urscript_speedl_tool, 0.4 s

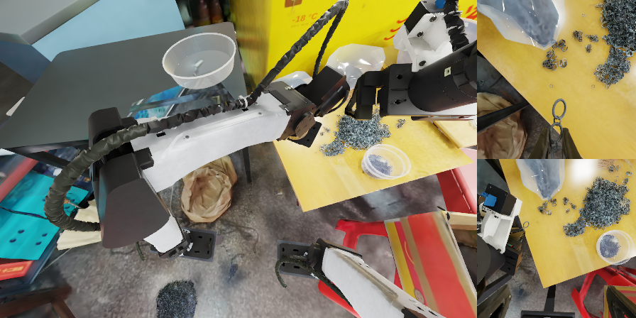R 226 234 202, 3 88 47, 100 1 -9, 93. L 131 399 282, 27 84 47, 86 1 -52, 14. Camera 548, -10 89 45, 99 11 0

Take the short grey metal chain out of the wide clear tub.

speedl(in_tool([0.000, 0.000, 0.000, 0.00, 0.00, 0.00]), a=5) # right
rq_move(0) # right
speedl(in_tool([-0.001, 0.001, -0.001, 0.00, 0.00, 0.00]), a=5) # left
rq_move(225) # left
